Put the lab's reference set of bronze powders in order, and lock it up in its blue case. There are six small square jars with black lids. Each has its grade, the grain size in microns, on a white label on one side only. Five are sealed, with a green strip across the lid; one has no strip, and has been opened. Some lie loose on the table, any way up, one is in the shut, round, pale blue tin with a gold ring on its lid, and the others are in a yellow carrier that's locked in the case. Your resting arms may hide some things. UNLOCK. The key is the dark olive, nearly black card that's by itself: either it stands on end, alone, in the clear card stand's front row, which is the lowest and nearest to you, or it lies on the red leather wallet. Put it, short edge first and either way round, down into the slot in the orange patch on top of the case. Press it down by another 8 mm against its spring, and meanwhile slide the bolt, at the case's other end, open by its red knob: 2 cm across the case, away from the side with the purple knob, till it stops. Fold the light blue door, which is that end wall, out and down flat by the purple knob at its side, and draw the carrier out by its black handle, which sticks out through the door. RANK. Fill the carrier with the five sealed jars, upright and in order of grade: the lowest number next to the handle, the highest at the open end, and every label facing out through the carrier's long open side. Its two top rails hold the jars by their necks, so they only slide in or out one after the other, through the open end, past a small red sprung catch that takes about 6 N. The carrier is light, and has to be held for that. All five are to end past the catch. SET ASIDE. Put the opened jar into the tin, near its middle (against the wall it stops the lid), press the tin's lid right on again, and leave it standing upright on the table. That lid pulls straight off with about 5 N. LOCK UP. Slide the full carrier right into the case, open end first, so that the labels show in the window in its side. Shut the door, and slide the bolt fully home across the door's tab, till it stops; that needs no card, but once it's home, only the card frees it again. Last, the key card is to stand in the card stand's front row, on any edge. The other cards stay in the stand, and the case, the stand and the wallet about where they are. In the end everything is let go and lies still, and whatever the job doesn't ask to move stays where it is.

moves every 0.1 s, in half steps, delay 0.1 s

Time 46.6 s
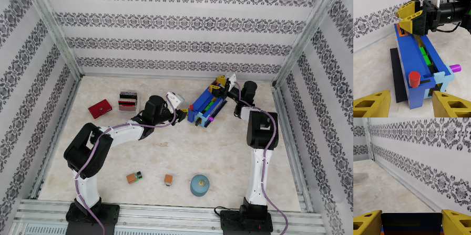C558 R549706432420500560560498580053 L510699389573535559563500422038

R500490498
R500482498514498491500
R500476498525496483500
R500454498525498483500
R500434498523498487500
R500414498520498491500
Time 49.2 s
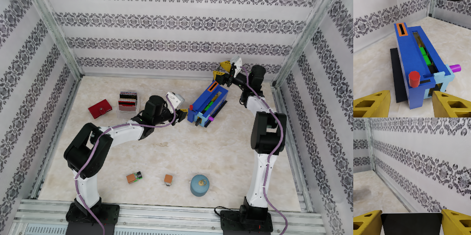C558 R550681432420499560560494580053 L510699389573535559563500422038

R500510498
R500512500
R500512500
R500512500
R502512500
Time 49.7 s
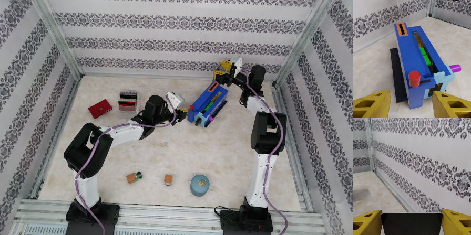C558 R550681432420498560559493580053 L510699389573535559563500422038

R502508500
hold
hold
hold
R489502483504496494504 L491496490489502487500
R478504465511492489500 L483492483477502473500
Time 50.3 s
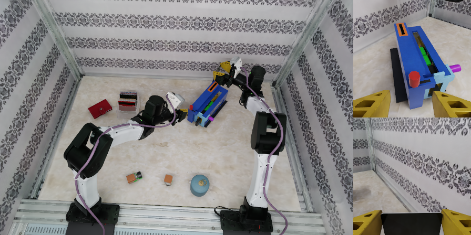C558 R550682432420499560560494580053 L510699389573535559563500422038

R459504434527486479500 L468484466455508450509
R439498409543480472500 L455478450436514431509
R422494392554474467500 L445462443422518422512
R416488388564472465500 L449448437416524418507
R420490388568472466500 L454442424410534421510
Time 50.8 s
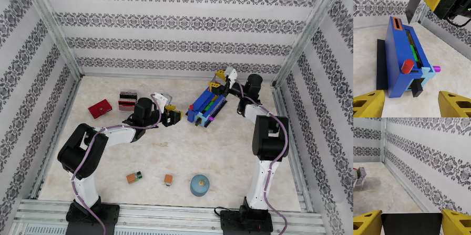C558 R542684417415502553552477583053 L503699384583527549556458429051

R424494390570472466500 L456444416404540427507
R426498390570472468500 L451450412399548437511
R428498392571472470500 L447452409395554445508
R426500390571472472500 L443452405394558459512
R428502390569474476500 L439458401390562472508
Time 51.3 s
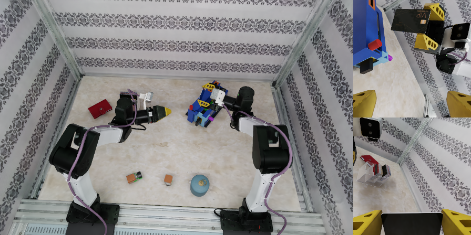C558 R527683394408501538530440574053 L493691375597508522516409463068

R428504390569474478500 L458474418419550484500
R428506390569474480500 L475486437448536493500
R430506391569474482500 L488500457470522500500
R430508391569476484500 L490508470480512501500
R430508393569476486500 L491514480484508503500
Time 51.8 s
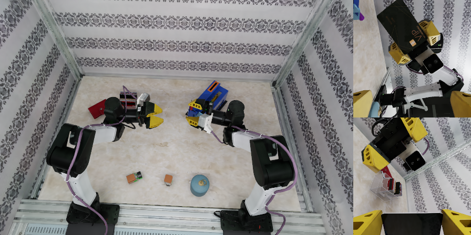C558 R514683373403501524512415552053 L488685367600500500500400495074

R433510395569476488500 L491514484488506503500
R433510397568478491500 L493512488492504502500
R435512397568480493500 L496508492
R457510436550488495500 L496504498
R479510477532498496500
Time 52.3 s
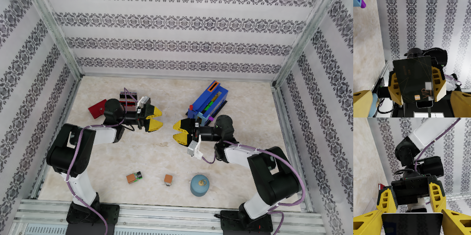C558 R499683348400501505499401515053 L488686364600501496501400501074

R494510508516504497500 L498498502
R499512512506506498500 L498498502
R499512512502506498500
R499512510
R498512508 L498502504
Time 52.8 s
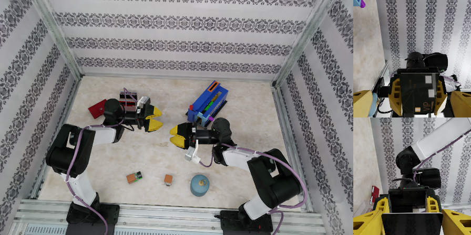C558 R496683344400501502499400501052 L487686363600501496501400500074

R500512506 L500504502
R500512504 L500504502
R500512502
R498512502
R498512502
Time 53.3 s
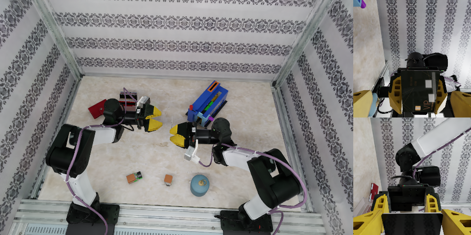C558 R496683345400501504499400499052 L487686364600501496501400501074

R498510500
R500508500
R500504500
R500504500
R500504500
R500504500
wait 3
L510498497
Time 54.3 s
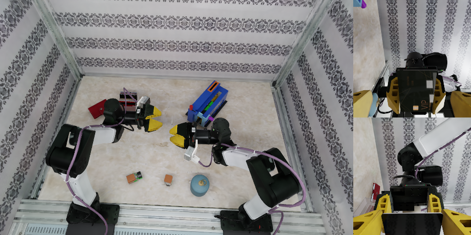C558 R496684345400502504498400500052 L487686364600501496501400501074

L520496497
L534492494498498498500
L542486496
L544484498
L532484502
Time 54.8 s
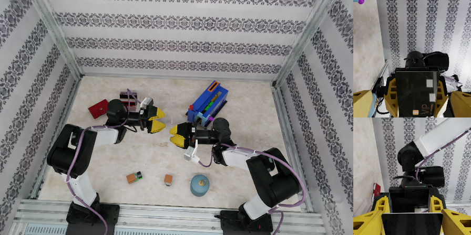C558 R496684345400502504498400501052 L491686362600501494501400502074

L526482509502494498494
L525482511502494498494
L525480511504494498500
L525478511504496498500
L527478511506496498500
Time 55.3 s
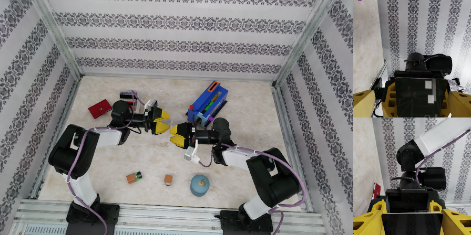C558 R496684345400502504498400501052 L495687361600501495502400505069

L527476513508496496500
L523476513508496496500
L517476513508496496500
L515476513508496496500
L515478513508496496500
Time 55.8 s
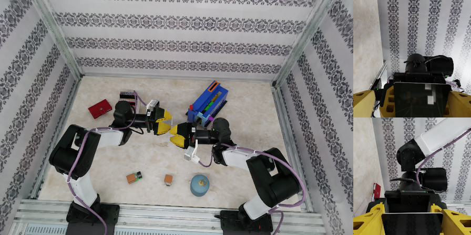C558 R496684345400502504498400501052 L497687361600502496502400505069

L513478513508496496500
L513478513508498496500
L513480511508498498500
L508486508
L500500504
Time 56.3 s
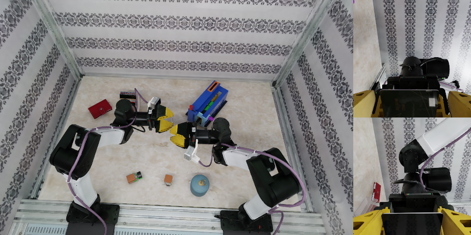C558 R497684345400502505498400501052 L499684362600500497500400501069

L498506502
L498506500
L498506500
L498504500
L498504500
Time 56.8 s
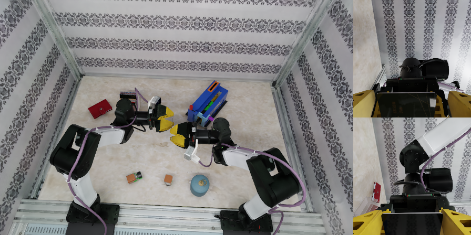C558 R497684345400502505498400501052 L499684362600500497500400500069

L498504500
hold
hold
hold
L500504500498500500494
L502506500498500500494
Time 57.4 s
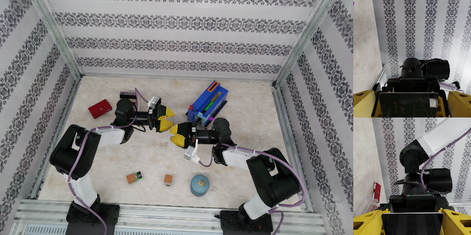C558 R497684345400502505498400501053 L499684362600501497501400501067

L502506500498500500488
L500506500498500500488
L500506500500500500488
L500502500500500498488
L500502500500500498488
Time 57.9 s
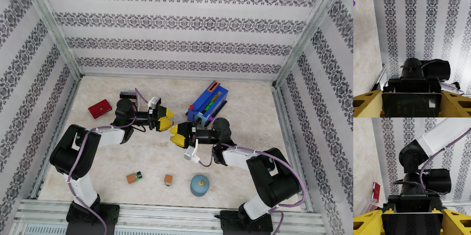C558 R497684345400502505498400501053 L499685362600501497501400502053

L500502500500500498494
R500502500500500500528 L500502498502500498494
R500500500500500500528 L500502498502500498494
R500500500500500500517 L500502498500500500504
L500506498
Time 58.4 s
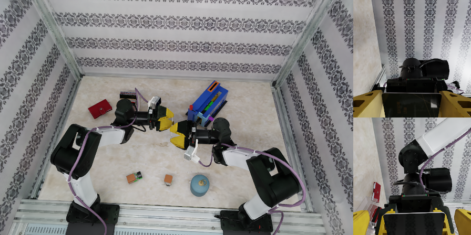C558 R497684346400502505498400501079 L499684362600500497500400500053

L500508498
L500506498
L500506500
L500504500
L484504501
L466504502
L440506511506492502500
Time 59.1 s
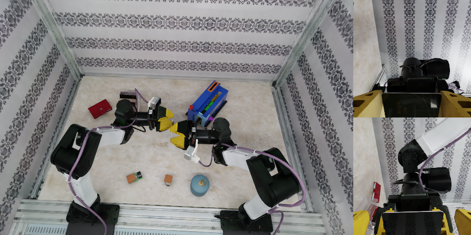C558 R497684346400502505498400501079 L499685362600500498500400501053

L417500520514484501500
L414496536534468504500
L420484546555456509500
R519508511486508497500 L427478558565448519500
R535516520470516494500 L428484572567438527500
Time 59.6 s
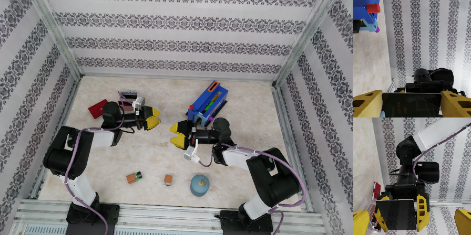C558 R497684346400502505498400502079 L484690369598503517504400493053

R566528539443530491494 L422496580564434537500
R593532551423542488494 L420504582560432545500
R605532561411552489488 L418506582555434553500
R609540562403556491489 L414504583553434559500
R607548561400558493488 L412504583547436566500
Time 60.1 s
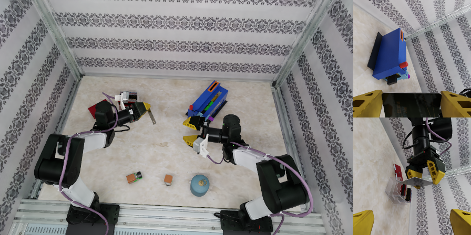C558 R511691355404514524496408540068 L471691383583512555534412467053

R607546563400560497492 L410500583546438572500
R607536563402562501488 L410492583540440578500
R607532561404564503492 L408478587540444580500
R607536561404564505489 L410468587536448584500
R607546559402566507493 L410470585530450587500
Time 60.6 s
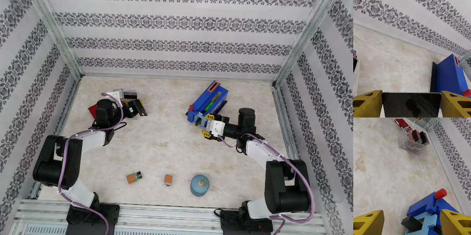C558 R534700369419537545521447582049 L456697397549527583578444472053

R609558554400568509489 L412484581519452591500
R609558550400570511492 L418500576509454594500
R574538528430550510500 L441518557502466572500
R538520508458528506500 L458526538500478548500
R510506491480512505500 L475530521501488528500
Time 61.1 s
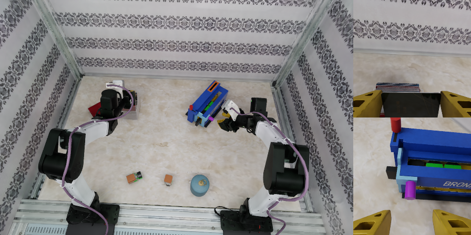C558 R553709381435559549556493583037 L443698409513533593599488491053

R500496498490504503500 L489524519505494516500
R500490504 L497502516508498508500
R500488506 L501482514512500503500
R500488508 L503470512514500501500
R498492506 L503468512514500501500
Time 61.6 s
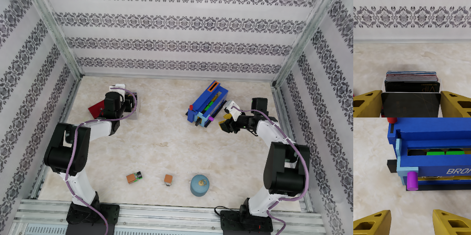C558 R555711379437563546561502580037 L440707410504539592600499496053

R498496504 L505470510514500501500
L505472510512500501500
L504476508510502499500
L504484506506502500500
L504488504
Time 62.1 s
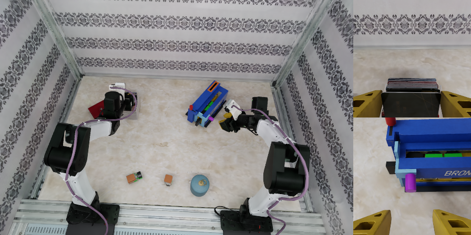C558 R555710380437563546561502580037 L439705411504535593600500496053

L504492502
L504494502
L502494502
L502494502
L502496502
L502494502
L502494502
L502496502
L502496502
L502496502
L500496502
L500496502
L500496502
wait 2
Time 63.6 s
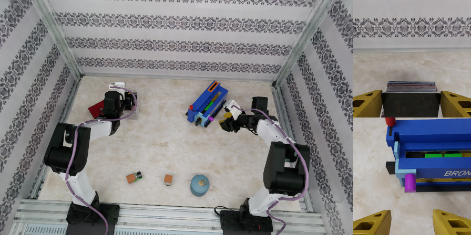C558 R555710380437563546561502580037 L440704412504534594600500496053

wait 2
R486516509502500502500 L500514496
R473532517 L500526496
R461542526506500502500 L500540492
R461546528506502502500 L499552490
R477536521506504500500 L499554486
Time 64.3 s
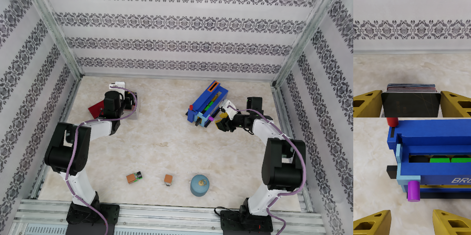C558 R551713382436562545559502581037 L440703412504533594600500496053

R487530523506508498500 L499562480
R491526520506508496500 L499560478
R493526516504508496500 L499556480
R493530514502506496500 L499554482
R495528514502508496500 L499544486
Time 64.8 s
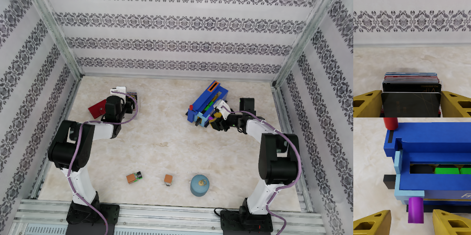C558 R546718385434560546558502582037 L440710411504533594600500495053

R495526514502508496500 L499540486
R495522514502506496500 L499542484
R499518512502506496500 L499540484
R505514510504506496500 L497544484
R507506512506506496500 L497546486
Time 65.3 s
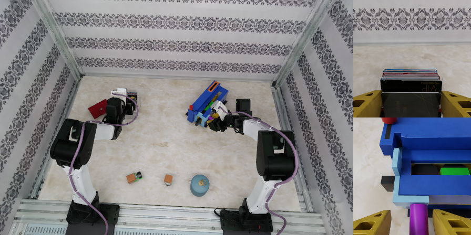C558 R543721386434561545558503581037 L440712411505532595600500495053

R507504510506506496500 L497548486
R507504510504506496500 L497544484
R506506508504506496500 L497538484
R504506506504506496500 L497532484
R502506502 L497532484
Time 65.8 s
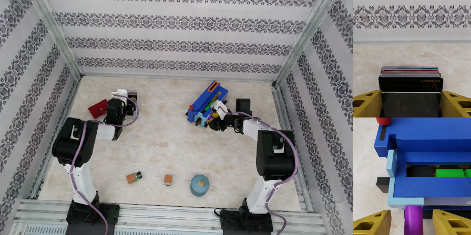C558 R544721388435560546559501581037 L440714411505532595600500495053

R502508498 L497534482
R502504496 L497534482
L497530486
L498518492
hold
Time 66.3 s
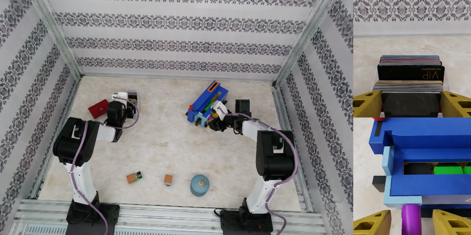C558 R544722388437561548561500580037 L440718410505534594600500495053

hold
hold
hold
hold
hold
R500496500500500500495 L500500500500500500520
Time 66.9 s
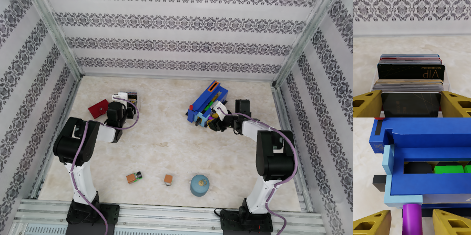C558 R544722388437561548561500580037 L440718409505534594600500495053

R500498500500500500495 L500500500500500500520
R500496500500500500490 L500500500500500500513
R500498500500500500490
R500498500500500500490
R500498500500500500490
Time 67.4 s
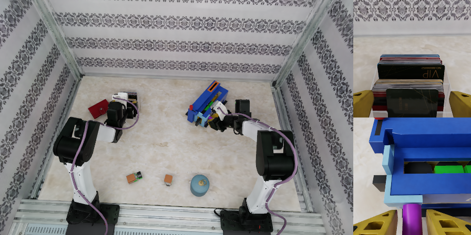C558 R544722388437561548561500580023 L440718409505534594600500495072

R500498500500500500490
R500498500500500500491
R500498500500500500492
R500498500500500500495
R500498500500500500495
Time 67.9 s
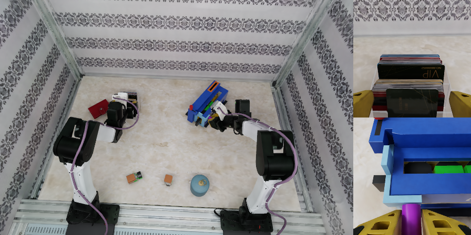C558 R544722388437561548561500579016 L440718409505534594600500495072

R500498500500500500505
hold
L499490490
L499482478
L498462458
L499430444
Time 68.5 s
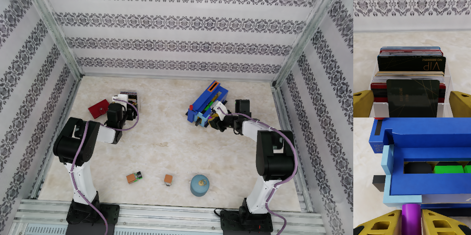C558 R544722388437561548561500579016 L440720407505536593600500495072

R487496483 L518416423504502498500
R474492465 L535430406498504496500
R463496450 L556470385486508495500
R459504446 L566500372478508495500
R463514452 L567514366476508497506
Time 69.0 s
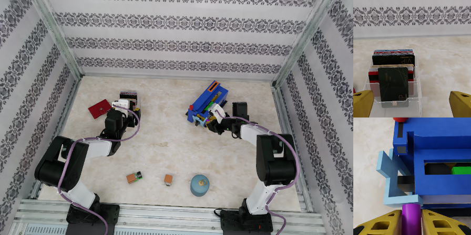C558 R540722382437561548561501580016 L448707390513533593599498487072

R466520456 L567516366476506499506
R468530458 L561514369478504501506
R470536461 L557514369480500505500
R474544467 L551516369484500507500
R476548471 L545518369486498509500
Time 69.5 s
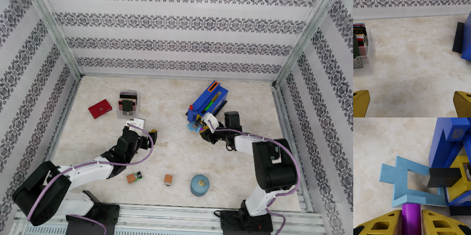C558 R533727374437562548561500580016 L469707363528541587596493473080

R481552477 L540518374491496511505
R481560477496500504500 L538516378493494512505
R487548485494498506500 L536510382499494512500
R491532490 L538500388505494510500
R496518496 L549490393510494505500
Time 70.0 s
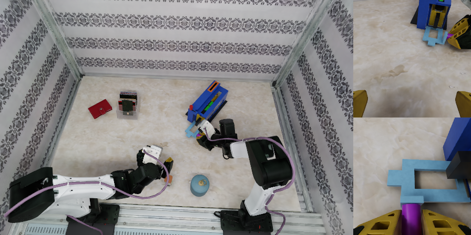C558 R530734370438561548561499579016 L487711333538546580591495460084

R496516496 L553486397512496503500
R496516496 L553484397516498501506
R496516496 L553482399520500499506
R496514498 L557480399524502497506
R498508498 L559480399526504495500
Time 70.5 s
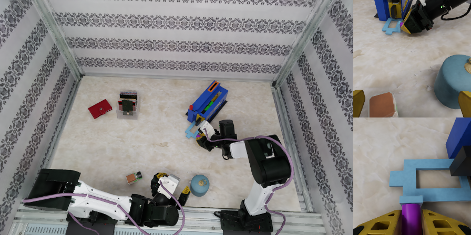C558 R530735370437561548561500579016 L503712307548541577586496449090

R498506498 L550498423524504493500
R498506498 L543518446522502493500
R498506498 L527536485518496493500
R498506498 L522540503512494493500
R498506498 L517540515510492491500
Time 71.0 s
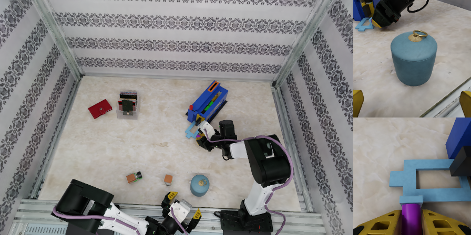C558 R530735370437561548561500579016 L513720291555534576581500442092

R498506498 L511546521510492493500
R498506498 L501532522510492497500
R498506498 L495510520508492500500
R498506498 L495488518508492500500
R498506498 L493488516508494502500
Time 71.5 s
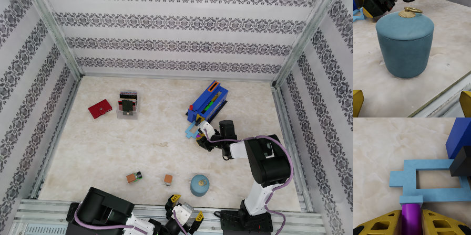C558 R530735370437561548561500579016 L516728291557532576581497441092

R498506498 L491490518508494504500
R498506498 L489490519510492503500
R498506498 L489492517508494506500
R498506498 L491494511506496504500
R498506498 L492498506504498504500
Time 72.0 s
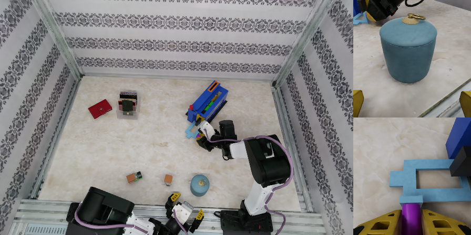C558 R530735370437561548561500579016 L516727293555530578582497443092

R498506498 L494498504
R498506498
R498506498
R498506498
R498506498
R500502500500500500519
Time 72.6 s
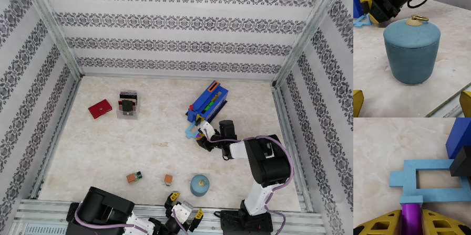C558 R530735370437561548561500579016 L515727293554529579583499444092

R500496500500500500519
R508484494500500500512
R515470487
R531446474
R542422462
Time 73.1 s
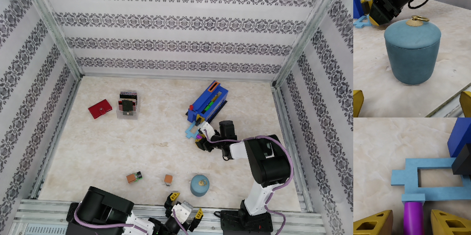C558 R530735369437561548561501580033 L515727293554529579583500444092

R537418442476510503510
R522430421448518509510
R503452398418530510517
R494456388401542513513
R488456380394552507519
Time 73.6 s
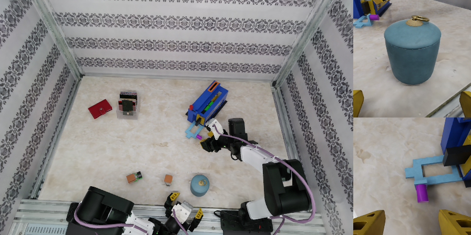C558 R535721361438563546566512574048 L515727293554529579583500444092

R494458374390560500513
R501466370389566490517
R507470367391572484511
R511478365396576473510
R513482365400580463505
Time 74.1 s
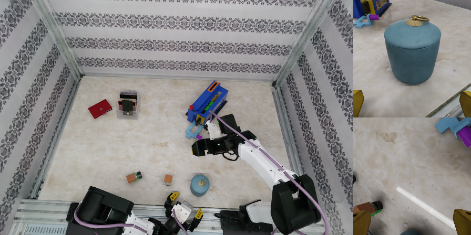C558 R528713341445582517582550528078 L515727293554529579583500444092

R515486367411584452507
R519490369419588444505
R523496371430592433507
R527498372438596425505
R535496410459574438500
